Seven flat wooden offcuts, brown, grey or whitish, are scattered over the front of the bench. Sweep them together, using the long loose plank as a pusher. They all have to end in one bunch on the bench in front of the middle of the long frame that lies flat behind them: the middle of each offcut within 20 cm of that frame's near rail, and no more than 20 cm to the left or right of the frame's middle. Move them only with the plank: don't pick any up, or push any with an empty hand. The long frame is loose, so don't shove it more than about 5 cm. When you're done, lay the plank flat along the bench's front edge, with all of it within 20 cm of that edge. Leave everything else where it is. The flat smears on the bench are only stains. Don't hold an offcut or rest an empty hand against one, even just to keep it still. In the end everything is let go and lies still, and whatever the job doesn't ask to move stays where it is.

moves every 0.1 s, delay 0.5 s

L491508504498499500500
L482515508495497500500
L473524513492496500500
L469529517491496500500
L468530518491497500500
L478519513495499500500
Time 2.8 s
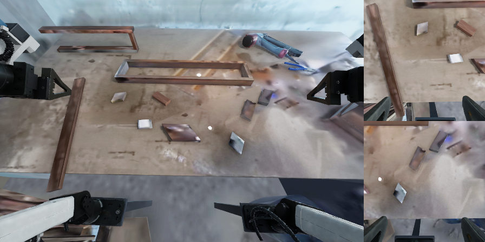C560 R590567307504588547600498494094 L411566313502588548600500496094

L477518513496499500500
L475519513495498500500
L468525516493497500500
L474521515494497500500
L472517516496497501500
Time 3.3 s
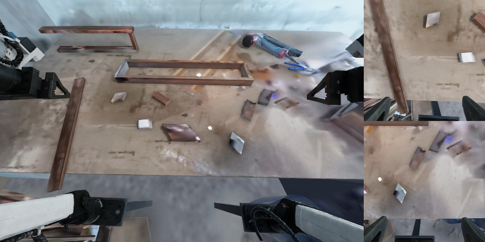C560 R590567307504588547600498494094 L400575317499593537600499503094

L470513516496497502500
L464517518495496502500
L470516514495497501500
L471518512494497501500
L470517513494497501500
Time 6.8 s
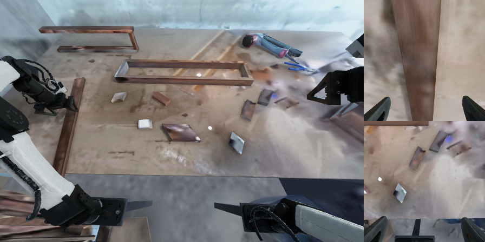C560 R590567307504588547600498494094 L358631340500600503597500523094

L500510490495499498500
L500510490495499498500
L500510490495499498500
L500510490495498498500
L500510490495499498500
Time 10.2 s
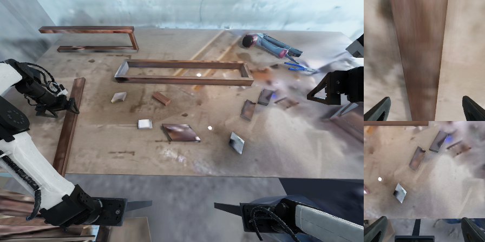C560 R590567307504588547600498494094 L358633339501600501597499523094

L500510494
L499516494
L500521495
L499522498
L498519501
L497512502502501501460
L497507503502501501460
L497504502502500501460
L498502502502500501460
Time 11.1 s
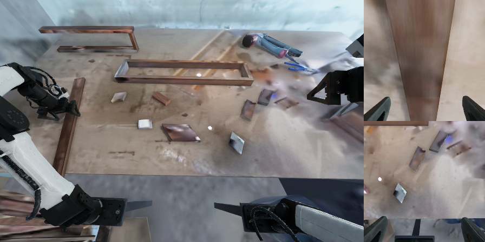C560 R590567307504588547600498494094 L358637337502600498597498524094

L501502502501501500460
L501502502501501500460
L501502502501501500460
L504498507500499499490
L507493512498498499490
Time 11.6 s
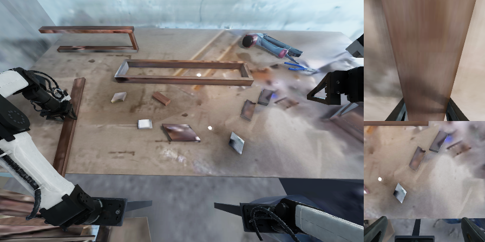C560 R590567307504588547600498494094 L357641337501600497597500524048

L517488521497494499490
L527483527497490499490
L531482523497491499490
L540482518497490498490
L543483513497489498490
L542485511497487498490
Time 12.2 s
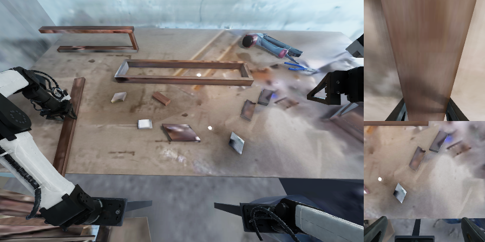C560 R590567307504588547600498494094 L356640338502600496597499525048

L545485509498487499490
L549485505499488499490
L549485500499489498490
L551483492499490498490
L555479487500491497490
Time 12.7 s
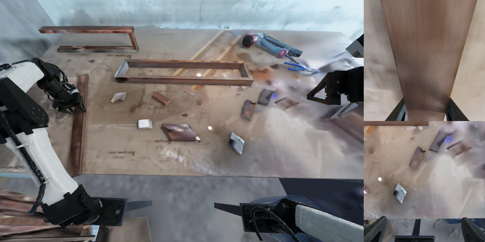C560 R590567307504588547600498494094 L367639347502600494594500535048

L555480486501492497490
L554480484502494496490
L553480482503495496490
L550480481503495496490
L550480481503496496490
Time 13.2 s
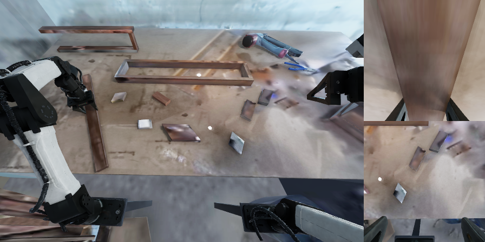C560 R590567307504588547600498494094 L381640348501600491588503547048

L551481481503497496490
L547480482504497496490
L548480480504498496490
L548480479504499496490
L543480482505500496490
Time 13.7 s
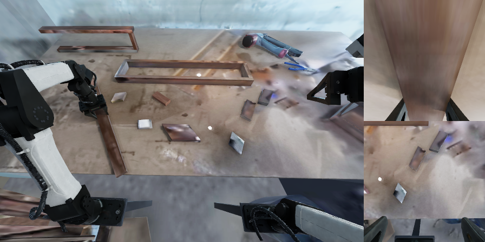C560 R590567307504588547600498494094 L398640340501599489585505552048

L543479481505502496490
L543479480505504496490
L537480483506504496490
L538480482506507495490
L538481480505510495490
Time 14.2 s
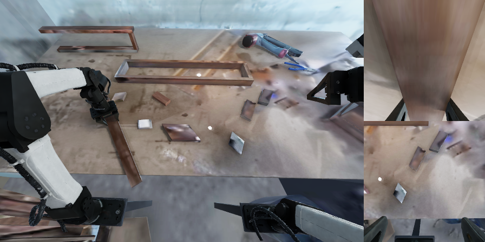C560 R590567307504588547600498494094 L413640331501599487585506552048

L530481487505508496490
L534483486505509495490
L538485485504510495490
L545486480502512495490
L550485479502513494490
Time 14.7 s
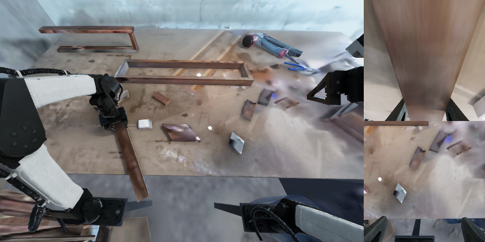C560 R590567307504588547600498494094 L425639321501599485588506546048

L550485479501512494490
L549485478500512493490
L550485478499511493490
L547485479499509494490
L538485483499507494490
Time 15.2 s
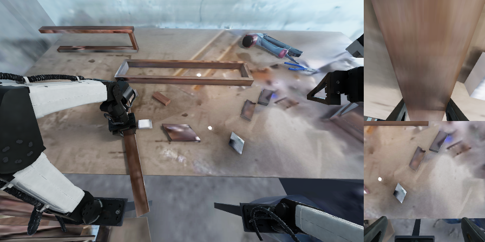C560 R590567307504588547600498494094 L437639315499599485594506534048

L533485486498506494490
L530485488498505494490
L531485488498506494490
L530486488497506495490
L526488489497505495490
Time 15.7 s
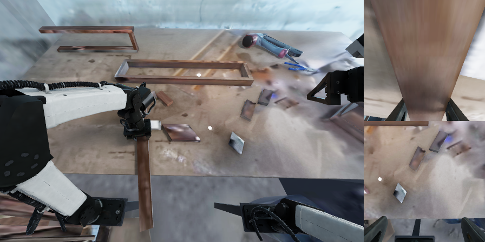C560 R590567307504588547600498494094 L453639308498599485598505520048

L523489490497505495490
L521489489497505495490
L522489489496505495490
L523489489496506495490
L523489489496506495490
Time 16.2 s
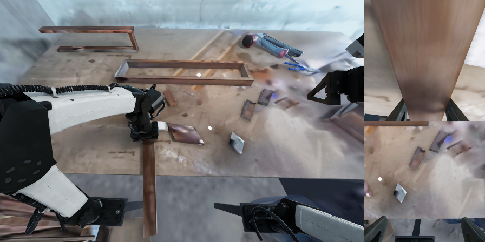C560 R590567307504588547600498494094 L460638306498599485599504515048

L520489489496505495490
L517489489496505495490
L514489490497504495490
L513489490497504495490
L513489490497504495490
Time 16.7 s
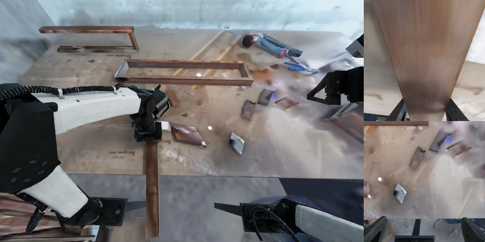C560 R590567307504588547600498494094 L464638305497599485599505513048

L513489491497504495490
L513489490496504495490
L512489491497504495490
L511490493497504495490
L511490493497504496490
L511490493497504496490
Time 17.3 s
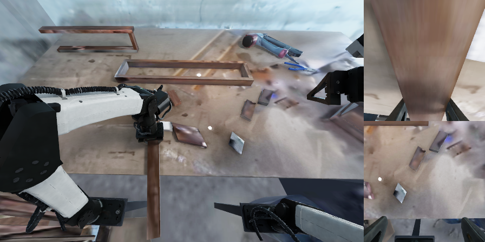C560 R590567307504588547600498494094 L465638305497599485599505513048

L510490493497504496490
L510491494498503496490
L509492494498503496490
L509492494498503496490
L509492494498503496490
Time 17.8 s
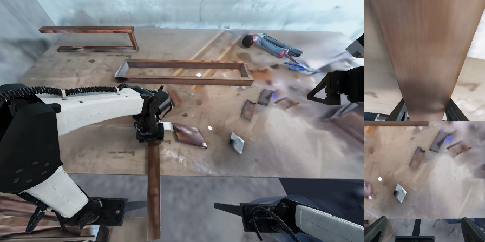C560 R590567307504588547600498494094 L466638304498599484599504512048

L509492494498503496490
L509492494498503496490
L509492494498503496490
L507492496498503496490
L504494498499502497490
L502495500
L500496501
L500496501
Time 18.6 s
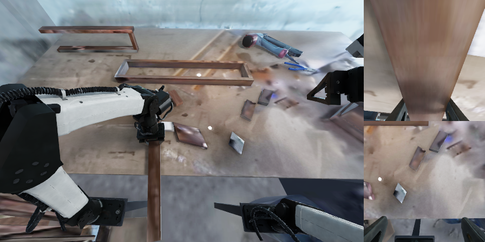C560 R590567307504588547600498494094 L467637303499598483599503511048

L500497501
L500497501
L500497501
L500497501
L500497501
L500497501
L500497501
L500497501
L500497501
L500497501
L500497501
L500498502
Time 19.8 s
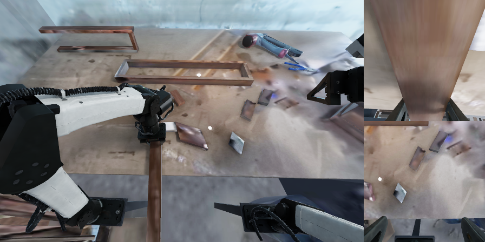C560 R590567307504588547600498494094 L468636302501598481600501510048

L499498502
L499499503
L499499503
L499499503
L499499503
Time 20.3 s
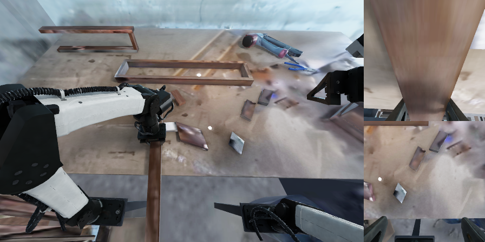C560 R590567307504588546600498494094 L468636302501598480600501508048

L501499501502495501490
L502499500502491501490
L505500497502484501490
L507501495502478501490
L507503493502473502490
L506507492502470503490
L506509491502467503490
L507510492502466503490
L507509494503466503490
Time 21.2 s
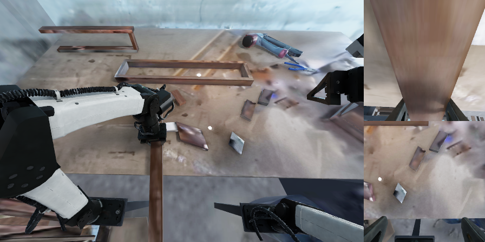C560 R590567307504588546600498494094 L470634301503598481599499513048

L508508495503465503490
L507509496503466503490
L507510496503466503490
L504514499502473503490
L501517502502479502490
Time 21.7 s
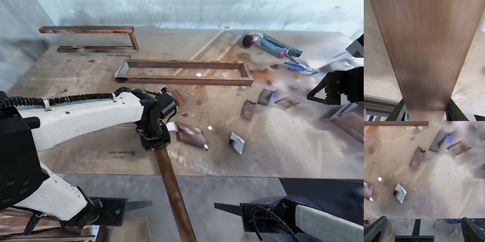C560 R590567307504588546600498494094 L474633297507598483592500540048

R489504499499498500500 L499518504503485502490
R478509498497495500500 L498518504502489502490
R466514496496493500500 L498515505502492502540
R461515494495493500500 L498513505502493502540
R463513492496494499500 L497513504502494502536
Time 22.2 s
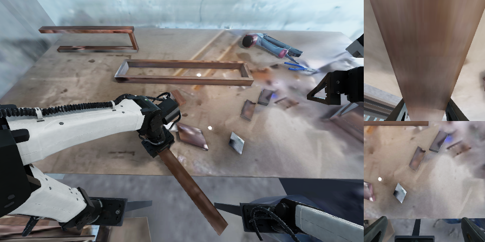C560 R590567307504588546600498494094 L477634293510599487576501565048

R465511492497495499500 L496513504502494503505
R465512492497496498500 L496513504502494503500
R464513493497496498500 L495513503502494503500
R476508495 L495513503502494503500
R477509496499499499500 L495506503502494503500
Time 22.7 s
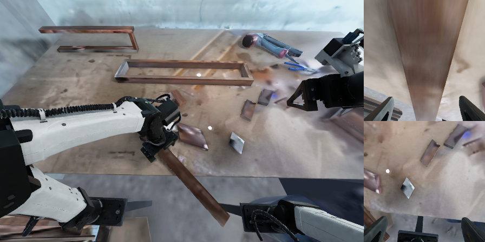C560 R578573307498591540600500507094 L478635293511599488572500570087

R474511497498498498500 L495500503502494503500
R465515496497495498500 L495494503501495503500
R473513498497497498500 L494496502501495504500
R475516500496498498500 L492488502500495505500
R472518500495498497500 L489481500500496506500
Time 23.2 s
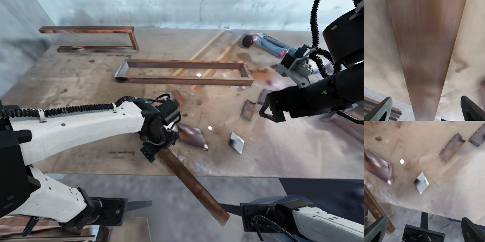C560 R562578304494594534598500519094 L478635293512599489571500570090

R464520498495495497500 L489473501500496506500
R472517499496497497500 L488480501500496506500
R474516499496498497500 L480482501500498509500
R472516499496497496500 L471484502501501511500
R464519498495495496500 L466478505503503512500
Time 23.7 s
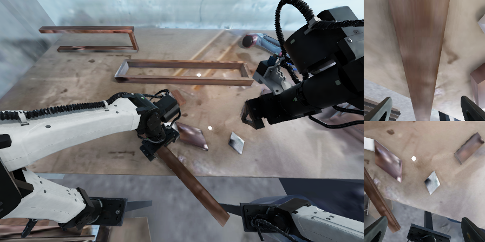C560 R550582302491595530596500528094 L479629294514599491571497570090

R472514500497497497500 L470484507503502511500
R472510502499497498500 L464485511505503513500
R468508502499496498500 L458487513506505515500
R460510500498494498500 L453484515508507515500
R469509502499496498500 L460488514508505514500
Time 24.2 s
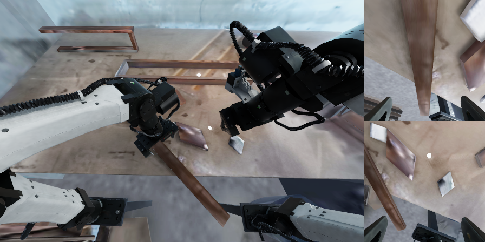C560 R536589300491597522592500538094 L478616294514599491573496568090

R470509501499496498500 L459489515508506514500
R468508500498495498500 L458490516508507515500
R459511499497493497500 L453488519509508515500
R469510499497495497500 L460491517509506513500
R471513497497496497500 L460490516509507513500
